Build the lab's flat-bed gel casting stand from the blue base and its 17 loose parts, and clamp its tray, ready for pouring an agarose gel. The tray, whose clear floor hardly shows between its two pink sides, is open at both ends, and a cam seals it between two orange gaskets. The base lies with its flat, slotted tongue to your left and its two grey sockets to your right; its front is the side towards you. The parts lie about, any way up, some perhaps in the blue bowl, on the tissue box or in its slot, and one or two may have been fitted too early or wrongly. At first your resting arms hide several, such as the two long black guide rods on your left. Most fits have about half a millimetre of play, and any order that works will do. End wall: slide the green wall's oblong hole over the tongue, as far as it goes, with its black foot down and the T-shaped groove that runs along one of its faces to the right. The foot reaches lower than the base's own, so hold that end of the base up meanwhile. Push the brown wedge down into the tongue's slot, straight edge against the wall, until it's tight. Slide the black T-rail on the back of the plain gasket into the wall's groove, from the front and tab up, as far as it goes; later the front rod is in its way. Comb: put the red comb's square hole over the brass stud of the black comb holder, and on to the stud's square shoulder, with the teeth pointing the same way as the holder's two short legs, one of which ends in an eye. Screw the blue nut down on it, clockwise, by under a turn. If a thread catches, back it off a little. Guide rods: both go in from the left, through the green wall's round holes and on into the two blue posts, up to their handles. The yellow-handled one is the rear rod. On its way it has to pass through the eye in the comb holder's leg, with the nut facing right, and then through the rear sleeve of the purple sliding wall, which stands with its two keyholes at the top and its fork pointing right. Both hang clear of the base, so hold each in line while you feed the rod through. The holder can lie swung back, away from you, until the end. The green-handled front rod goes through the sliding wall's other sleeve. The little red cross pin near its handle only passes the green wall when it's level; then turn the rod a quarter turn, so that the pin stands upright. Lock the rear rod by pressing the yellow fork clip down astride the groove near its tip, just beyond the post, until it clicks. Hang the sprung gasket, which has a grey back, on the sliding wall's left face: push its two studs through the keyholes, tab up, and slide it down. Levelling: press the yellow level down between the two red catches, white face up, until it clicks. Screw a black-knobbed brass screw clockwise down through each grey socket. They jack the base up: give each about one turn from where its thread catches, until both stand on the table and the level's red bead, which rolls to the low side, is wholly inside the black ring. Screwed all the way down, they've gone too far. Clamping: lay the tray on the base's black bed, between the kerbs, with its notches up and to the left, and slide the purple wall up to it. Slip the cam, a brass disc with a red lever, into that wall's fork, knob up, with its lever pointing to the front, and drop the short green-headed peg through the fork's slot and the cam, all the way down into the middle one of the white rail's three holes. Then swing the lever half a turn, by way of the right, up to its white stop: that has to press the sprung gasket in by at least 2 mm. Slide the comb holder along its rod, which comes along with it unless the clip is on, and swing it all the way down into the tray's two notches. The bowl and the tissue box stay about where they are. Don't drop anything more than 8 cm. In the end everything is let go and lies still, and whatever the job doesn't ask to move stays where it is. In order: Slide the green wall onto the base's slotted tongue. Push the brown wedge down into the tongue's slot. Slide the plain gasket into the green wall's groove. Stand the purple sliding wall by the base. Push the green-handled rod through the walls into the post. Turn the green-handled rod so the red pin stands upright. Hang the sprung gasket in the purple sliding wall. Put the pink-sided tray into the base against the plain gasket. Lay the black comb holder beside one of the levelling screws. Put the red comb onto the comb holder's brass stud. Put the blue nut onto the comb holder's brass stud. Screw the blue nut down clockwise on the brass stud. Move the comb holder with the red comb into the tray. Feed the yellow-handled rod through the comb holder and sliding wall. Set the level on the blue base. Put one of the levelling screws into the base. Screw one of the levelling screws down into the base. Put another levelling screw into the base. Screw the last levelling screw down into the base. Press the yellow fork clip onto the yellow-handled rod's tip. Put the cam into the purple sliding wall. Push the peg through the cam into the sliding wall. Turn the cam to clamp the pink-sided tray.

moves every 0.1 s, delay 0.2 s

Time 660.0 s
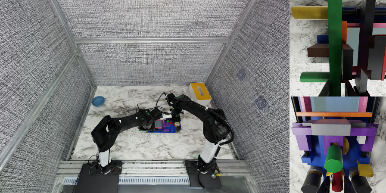C550 R552703358500600496503504600021 L504708347501597523600500497019

R514472505 L498505500
R519476508500499500500 L498505500
R523473512501501500500 L498505500
R525470513501503500500 L498505501
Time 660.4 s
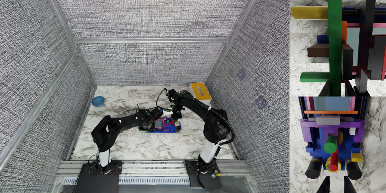C550 R554694362499600498504502600021 L504708347501597523600500497019

R528457517504512502500 L498505501
R531446521506520503500 L498505501
R526439518508535506500 L498505501
R519438512509547509500 L498505501
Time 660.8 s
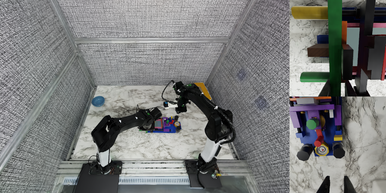C550 R562681371496600507514494599021 L504708347501597523600500497019

R509449502505558514500 L498505501
R504456498504565518500 L498505501
R497467494501570521500 L498505500
R494472494500574523500 L498505501
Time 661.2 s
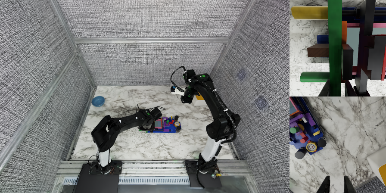C550 R566662376493598521560488579021 L504708347501597523600500497019

R491480492498575524500 L498505500
R489484492497576524500 L498505500
R485493491495574523500 L498505501
R482502491493573522500 L498505501
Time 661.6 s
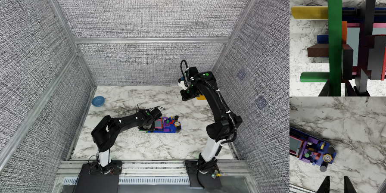C550 R565658375491597524598504520021 L504708347501597523600500497019

R481515490490571519500 L498505501
R481524490489570516500 L498505501
R480534490489566512500 L498505500
R480540489489563509500 L498505501
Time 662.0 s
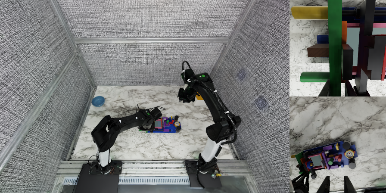C550 R560663371491598517586516452021 L504708347501597523600500497019

R481549486490555504500 L498505500
R482554484492548501500 L498505501
R486555483494534498500 L498505500
R490552485497523497500 L498505501
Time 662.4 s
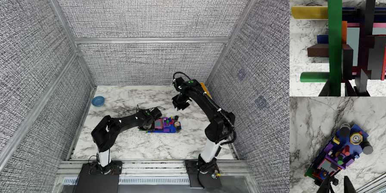C550 R554681365495600503549505413021 L504708347501597523600500497019

R497536490499512497500 L498505501
R501524493501504498500 L498505500
R502509498503501499500 L498505500
R502504499 L498505501
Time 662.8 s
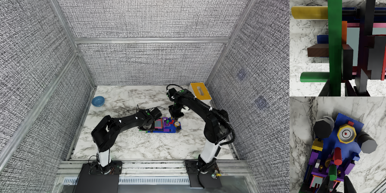C550 R552695359498600496534497406021 L504708347501597523600500497019

R502499500503500499500 L498505501
R502498499 L498505501
R502498498 L498505500
R503498498 L498505501
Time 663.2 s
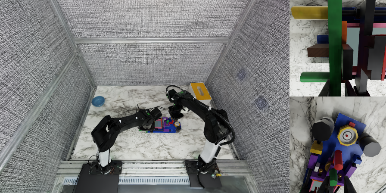C550 R552696359498600497534498406021 L504708347501597523600500497019

R503498498 L498505501
R502497498 L498505500
R501497499 L498505500
R501499500 L498505500
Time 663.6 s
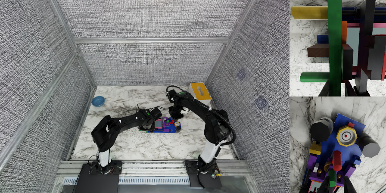C550 R552696359499600498534498406021 L504708347501597523600500497019

L498505501
L498505501
L498505501
L498505501
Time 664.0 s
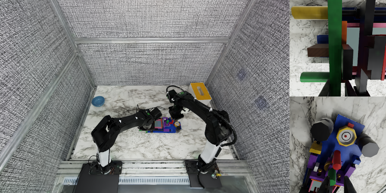C550 R552696359499600499534499406021 L504708347501597523600500497019

R500507500 L498505500
R500514500500501500500 L498505501
R500512500 L498505501
R499507501 L498505500
R497509505503500501500 L498505501
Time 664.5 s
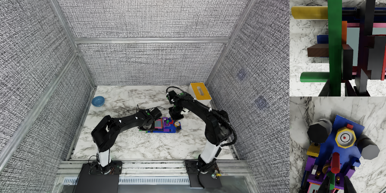C550 R553699358500600498534498406021 L504708347501597523600500497019

R496515506 L498505501
R497518504502498500500 L498505501
R497516504501497500500 L498505501
R499512504500492500500 L498505501
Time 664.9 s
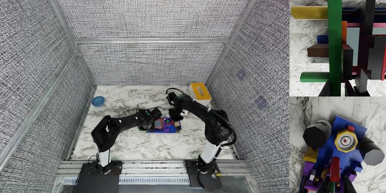C550 R552702358499600500533500406021 L504708347501597523600500497019

R500507504499487499500 L498505501
R500505506498483499500 L498505501
R500505506498482499500 L498505500
R499505508498482499500 L498505500
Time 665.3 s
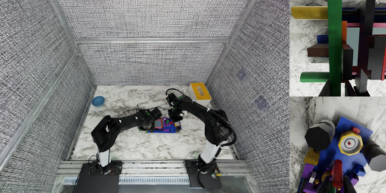C550 R552704359499600501541501409021 L504708347501597523600500497019

R498504508498482499500 L498505501
R497503509499482500500 L498505501
R496503510499482500500 L498505501
R496503511500482500500 L498505500
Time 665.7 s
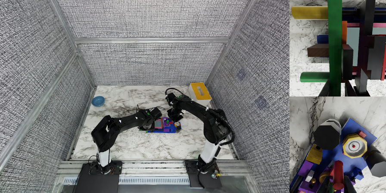C550 R552704360500600499555499417021 L504708347501597523600500497019

R495503512500482500500 L498505500
R494503513500482501500 L498505501
R493503513500482501500 L498505501
R492503513501481501500 L498505501
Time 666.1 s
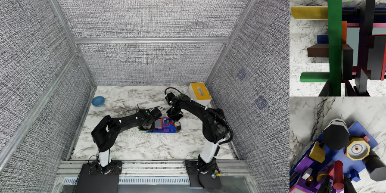C550 R552704360501600498568498426021 L504708347501597523600500497019

R491503514501481502500 L498505501
R491503515501482502500 L498505501
R490503516502482502500 L498505500
R489503515502482502500 L498505500
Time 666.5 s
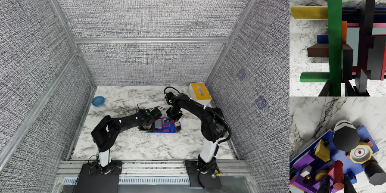C550 R551704361502600497579497438021 L504708347501597523600500497019

R488503515502482503500 L498505501
R487503515502481503500 L498505500
R486503515502481503500 L498505500
R485502515502481503500 L498505501
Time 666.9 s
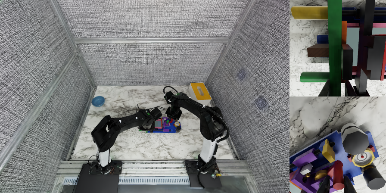C550 R551704362502600496588496452021 L504708347501597523600500497019

R484502515502481503500 L498505501
R483503514503481504500 L498505500
R482503514503481504500 L498505501
R481503514502481505500 L498505500
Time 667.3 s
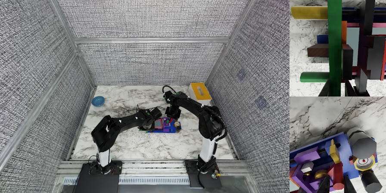C550 R550704363503600496594495465021 L504708347501597523600500497019

R480503514502480505500 L498505501
R479503513502480505500 L498505500
R479503512502480505500 L498505500
R478503511502481505500 L498505501
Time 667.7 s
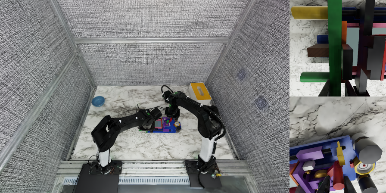C550 R549704364504600497598495480021 L504708347501597523600500497019

R477503510501481506500 L498505501
R477503509501482506500 L498505500
R477503508501483506500 L498505500
R477503507501485506500 L498505500
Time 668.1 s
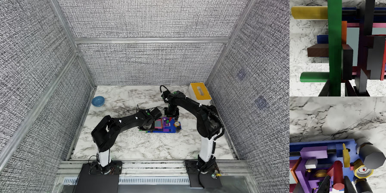C550 R548704365505600498600494495021 L504708347501597523600500497019

R477503507500486507500 L498505501
R476504507500487507500 L498505501
R476504506500487507500 L498505501
R476503505500487507500 L498505500
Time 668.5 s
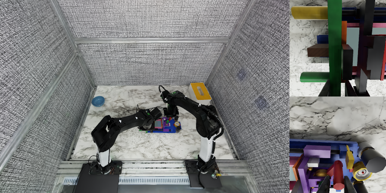C550 R547704366506600498600494506021 L504708347501597523600500497019

R475503505500486507500 L498505500
R475504504500488507500 L498505500
R475504504499490508500 L498505501
R476504504499493508500 L498505501
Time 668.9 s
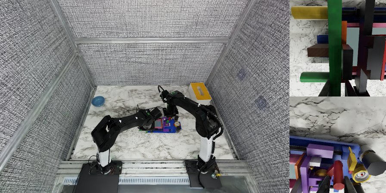C550 R547704366507600499599494515021 L504708347501597523600500497019

R477504504499494508500 L498505500
R477504503499495508500 L498505500
R477504503499496508500 L498505501
R479504502499497508500 L498505501
